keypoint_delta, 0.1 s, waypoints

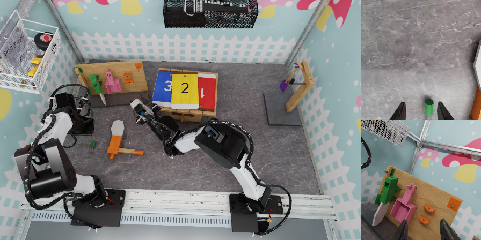R -172 709 487, -63 -24 74, 76 -35 54, 37. L -397 850 421, -4 96 28, 100 4 1, 35. Camera 922, 0 87 48, 100 0 0

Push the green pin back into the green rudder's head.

R499501500504498502497502498 L503504490510506472501508475
